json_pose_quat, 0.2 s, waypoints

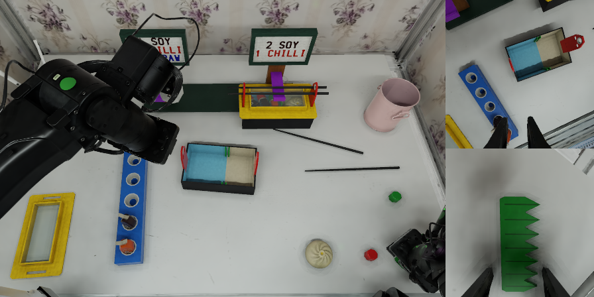R 125 -412 15, 17 -24 -95, -82 -57 0, 51. L 287 103 231, 28 -19 -94, -41 -91 6, 20. Camera 8 -9 717, 49 0 -87, 0 -100 0
{"right": {"position": [0.125, -0.412, 0.015], "rotation": [0.069, 0.875, -0.460, 0.135], "gripper": 0.051}, "left": {"position": [0.287, 0.103, 0.231], "rotation": [0.062, 0.964, -0.203, 0.160], "gripper": 0.020}}

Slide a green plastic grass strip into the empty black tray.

{"right": {"position": [0.125, -0.412, 0.014], "rotation": [0.067, 0.876, -0.460, 0.130], "gripper": 0.039}, "left": {"rotation": [0.065, 0.964, -0.203, 0.159]}}
